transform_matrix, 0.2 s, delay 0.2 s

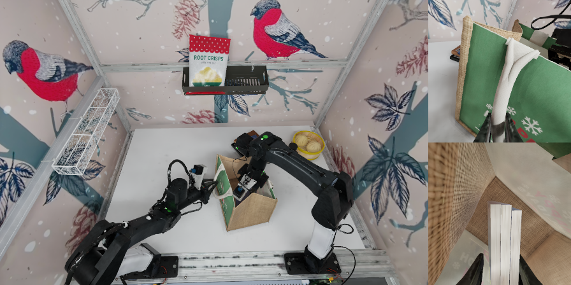R 235 -71 176, -21 18 -96, 63 78 1, 34. L 276 59 167, 59 -77 -25, -71 -64 30, 14. Camera -121 56 899, 64 0 -77, -2 -100 -2
right matrix: -0.749 0.629 -0.209 0.235 0.603 0.777 0.180 -0.071 0.276 0.009 -0.961 0.176; gripper: 0.034
left matrix: 0.394 -0.705 0.589 0.276 0.003 -0.640 -0.768 0.059 0.919 0.305 -0.250 0.167; gripper: 0.014

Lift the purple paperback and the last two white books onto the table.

right matrix: -0.745 0.630 -0.222 0.234 0.603 0.777 0.179 -0.071 0.285 0.000 -0.958 0.177; gripper: 0.000
left matrix: 0.397 -0.706 0.587 0.275 0.002 -0.638 -0.770 0.057 0.918 0.307 -0.252 0.167; gripper: 0.010
